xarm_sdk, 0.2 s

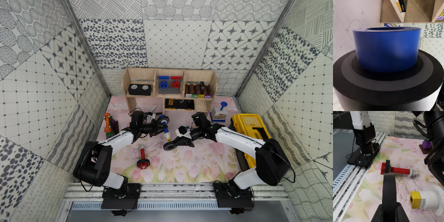R 203 13 192, -24 88 -40, 97 25 -4, 16. L 312 72 171, 25 -91 -34, 8 -33 94, 24. Camera -122 72 881, 62 -1 -78, 0 -100 1
right.set_servo_cartesian([202.6, 13.1, 191.8, -174.9, -66.3, 99.6])
right.set_gripper_position(148)
left.set_servo_cartesian([311.9, 72.1, 171.4, 109.8, -0.6, 15.3])
left.set_gripper_position(223)

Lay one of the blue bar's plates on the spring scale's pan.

right.set_servo_cartesian([195.6, 13.2, 208.3, -181.3, -68.5, 106.4])
right.set_gripper_position(0)
left.set_servo_cartesian([311.3, 72.8, 168.3, 110.0, -0.1, 15.3])
left.set_gripper_position(0)
